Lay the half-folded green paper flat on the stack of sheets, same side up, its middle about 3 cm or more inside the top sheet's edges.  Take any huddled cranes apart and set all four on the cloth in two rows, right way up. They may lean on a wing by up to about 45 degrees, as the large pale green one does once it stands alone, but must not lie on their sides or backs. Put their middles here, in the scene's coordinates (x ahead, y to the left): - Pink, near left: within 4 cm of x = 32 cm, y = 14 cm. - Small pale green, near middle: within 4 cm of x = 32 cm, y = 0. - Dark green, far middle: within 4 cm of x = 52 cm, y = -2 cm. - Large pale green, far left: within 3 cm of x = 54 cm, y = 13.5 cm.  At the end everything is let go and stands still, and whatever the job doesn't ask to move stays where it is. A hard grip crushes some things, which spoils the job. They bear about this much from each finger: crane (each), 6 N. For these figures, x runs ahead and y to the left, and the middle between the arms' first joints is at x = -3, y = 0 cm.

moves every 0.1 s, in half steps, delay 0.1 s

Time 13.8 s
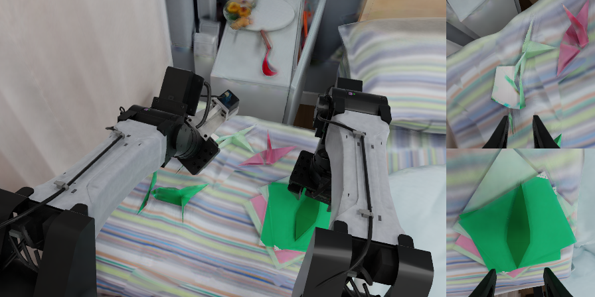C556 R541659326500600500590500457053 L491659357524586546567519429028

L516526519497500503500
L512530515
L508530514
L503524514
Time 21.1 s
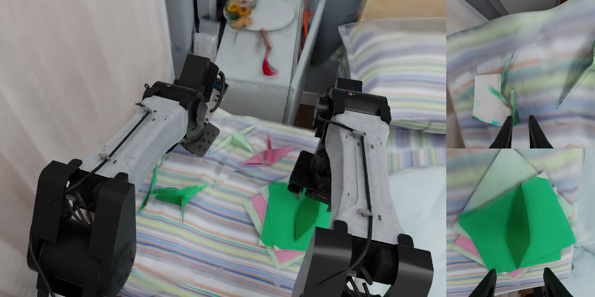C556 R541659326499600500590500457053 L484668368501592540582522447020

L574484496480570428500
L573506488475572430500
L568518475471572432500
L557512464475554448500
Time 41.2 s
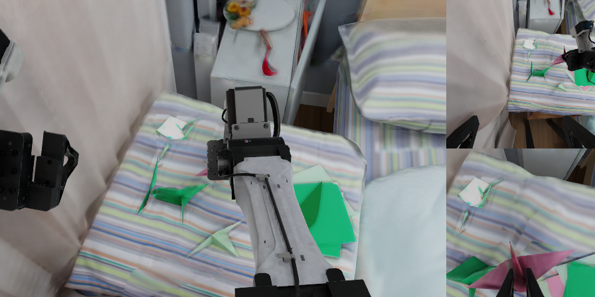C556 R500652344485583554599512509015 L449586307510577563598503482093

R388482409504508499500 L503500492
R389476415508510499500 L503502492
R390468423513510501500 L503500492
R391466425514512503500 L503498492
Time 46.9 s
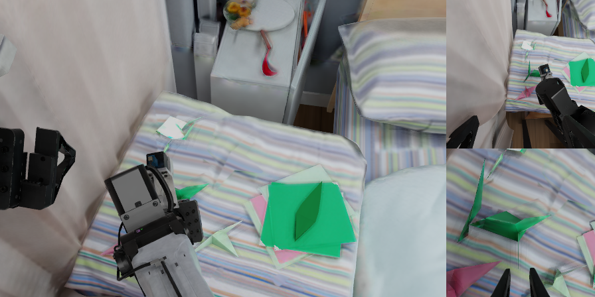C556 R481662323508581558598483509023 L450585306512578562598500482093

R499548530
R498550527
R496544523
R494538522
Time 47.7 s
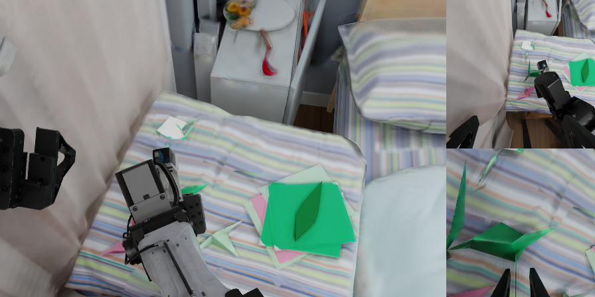C556 R481667328509581558598483508023 L450585306512578562598500482093

R495522504
R495522504
R497520503
R498514501
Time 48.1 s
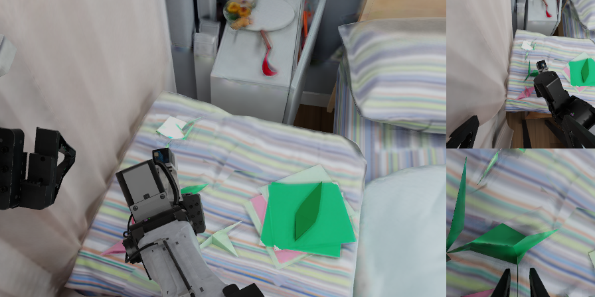C556 R481669329509581558598483509023 L450585306512578562598500482093

R498506501
hold
hold
hold
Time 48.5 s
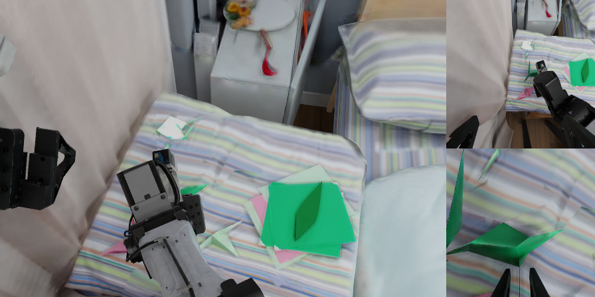C556 R481670329508582557598483510023 L450585306512578562598500482093

hold
R500500500500500500483
R500500500500500500483
R500500500500500500493
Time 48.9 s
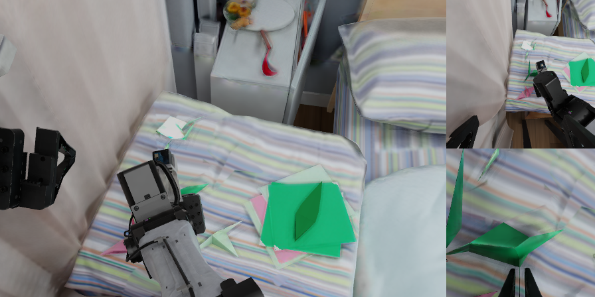C556 R481670329508582557598483510007 L450585306512578562598500482093

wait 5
R506490504
R511482506
R524476518
R535474523
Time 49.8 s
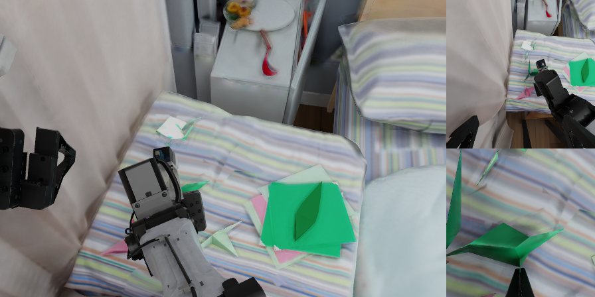C556 R481669330508581558598484509002 L450585306512578562598500482093

R544470530
R547470531
R530482516
R512494502
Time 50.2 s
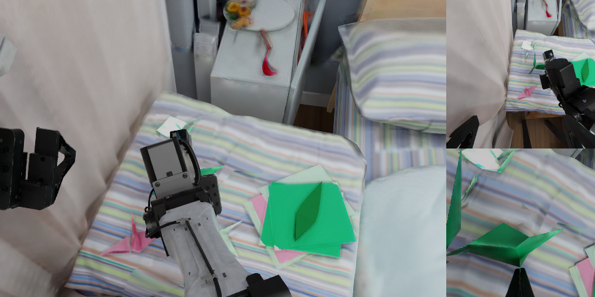C556 R489664337509580559598484507002 L450585306512578562598500482093

R500504489495496498500
R496504489496496500500
R494504490
R494504491
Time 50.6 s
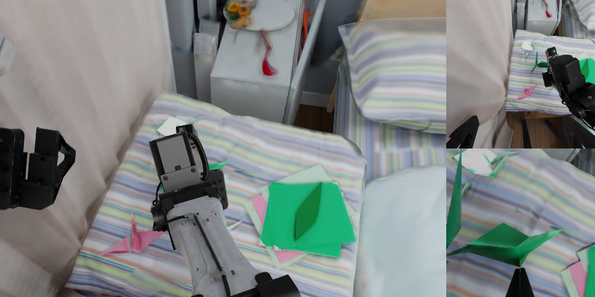C556 R491664338509581558598484508002 L450585306512578562598500482093

R496502491
R497502493
R498502494
R499500496
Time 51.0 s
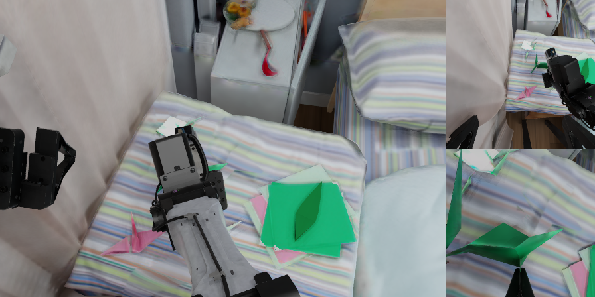C556 R490664337508581558598484509002 L450585306512578562598500482093

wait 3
R528498517
R553496537
R590494565
R618492591
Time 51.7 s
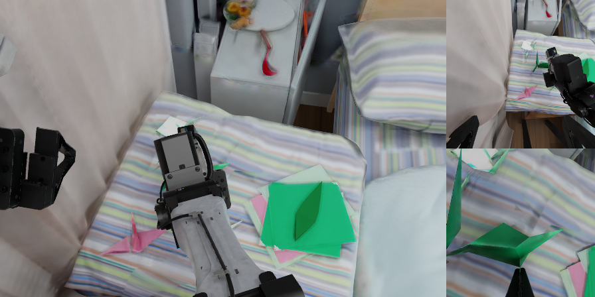C556 R493664339508582557598484510002 L450585306512578562598500482093

R612500591
R593508577
R562522553497492499500
R537530539497492499500
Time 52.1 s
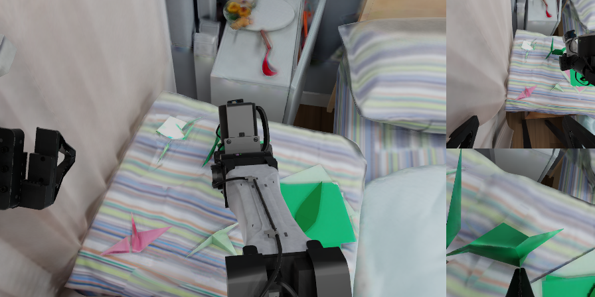C556 R513663352511581558598483505002 L450585306512578562598500482093

R519534525498494501500
R511532522
R508516520
R508504520
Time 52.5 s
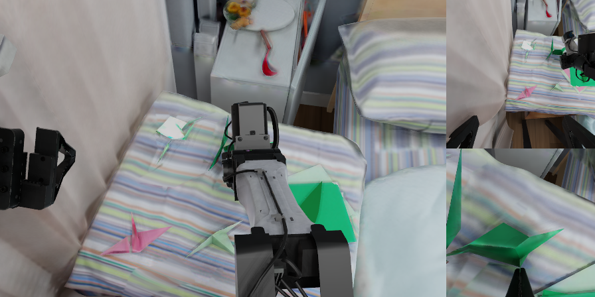C556 R515669353509583555598483509002 L450585306512578562598500482093

R510500520
R509500518
R511500517504502500521
R510500513504502500521
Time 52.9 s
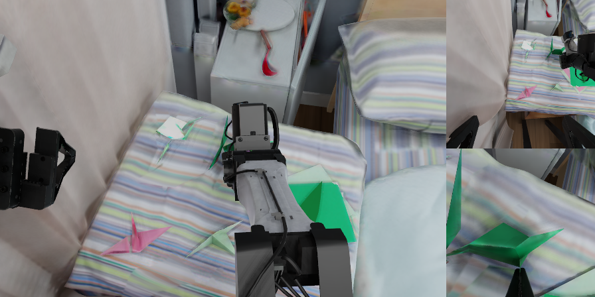C556 R515669354508582556598484510006 L450585306512578562598500482093

R504498511503500501511
R500498506
R500498504
hold
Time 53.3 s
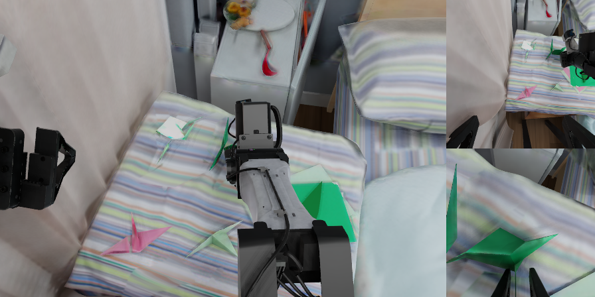C556 R516669356508582557598484509022 L450585306512578562598500482093

R499492492
R498482484
R499464470
R499446455
R507416431
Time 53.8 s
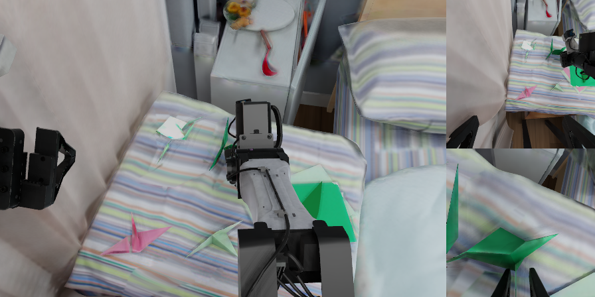C556 R516668355508582557598484509022 L450585306512578562598500482093

R513392413
R523380401502500499540
R530384391499500498540
R528410396496500500540
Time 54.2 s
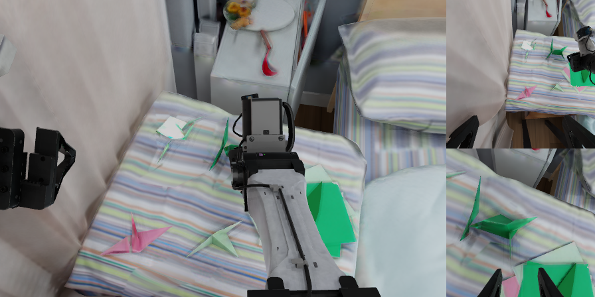C556 R519652345508580560598484508051 L450585306512578562598500482093

R524436404491500499534
R511474429487498501524
R503500449487498501507
R496512463487498501500
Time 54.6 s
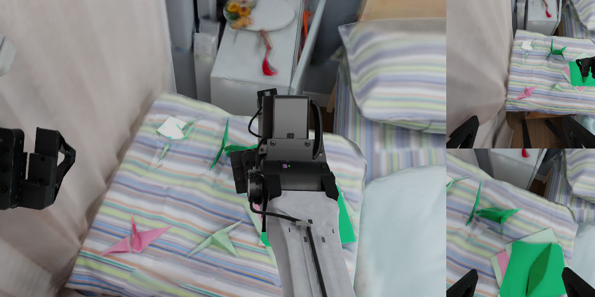C556 R523639336509579561598483507094 L450585306512578562598500482093

R497510471492498501500
R499506475494498500500
R497504477
R499500481
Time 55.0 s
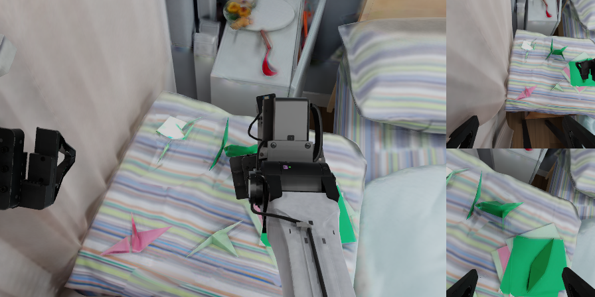C556 R522641334508581558598484509094 L450585306512578562598500482093

R499494487
R500492494
R499496498
hold
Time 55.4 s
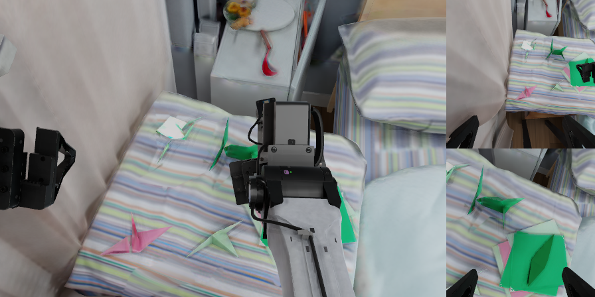C556 R522640332508582557598484509094 L450585306512578562598500482093

hold
hold
hold
hold
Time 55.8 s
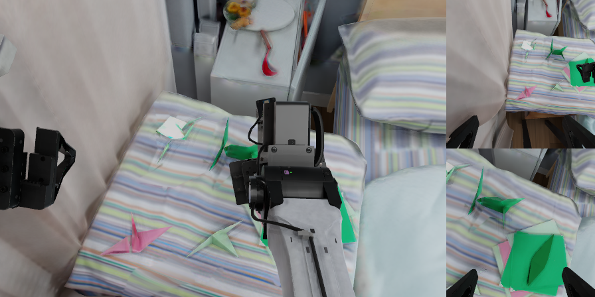C556 R522640332508582557598484509094 L450585306512578562598500482093

hold
hold
hold
hold
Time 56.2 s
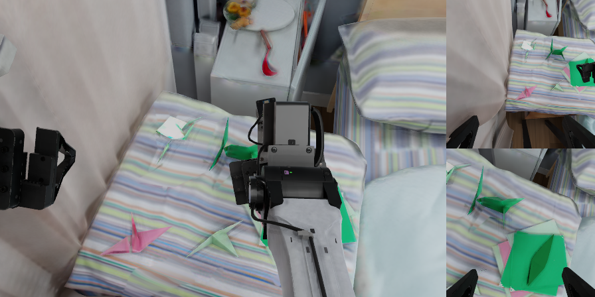C556 R522640332508582557598484509094 L450585306512578562598500482093

hold
hold
hold
hold
